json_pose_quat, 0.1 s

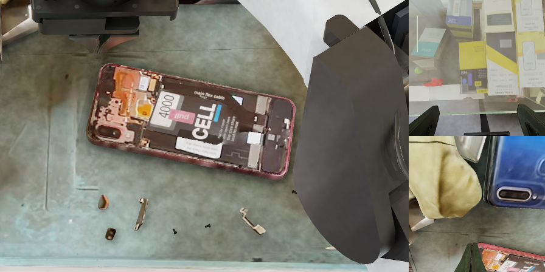R 417 -35 31, 1 2 -100, 4 -100 -2, 3. L 275 347 305, 47 -2 -88, -2 -100 1, 92. Camera 2 -4 700, 44 -15 -89, -7 -99 13
{"right": {"position": [0.417, -0.035, 0.031], "rotation": [0.008, -1.000, -0.022, -0.003], "gripper": 0.003}, "left": {"position": [0.275, 0.347, 0.305], "rotation": [0.006, 0.970, -0.008, 0.244], "gripper": 0.092}}

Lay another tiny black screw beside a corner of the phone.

{"right": {"position": [0.418, -0.035, 0.028], "rotation": [0.005, -1.000, -0.022, -0.001], "gripper": 0.000}}
